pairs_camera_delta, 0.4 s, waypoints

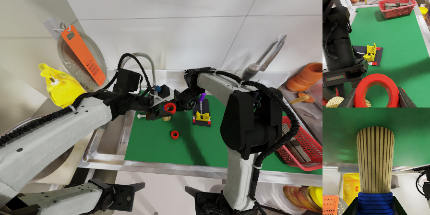R 37 4 548, -72 51 47, 20 81 -56, 38. L 33 4 424, 90 16 40, 5 89 -46, 47. Camera 556, -3 -56 -83

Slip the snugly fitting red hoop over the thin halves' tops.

R: grip=-38 | L: position x=-10 y=-75 z=+15 rotation rx=-1.4 ry=-4.5 rz=-7.0 grip=-46
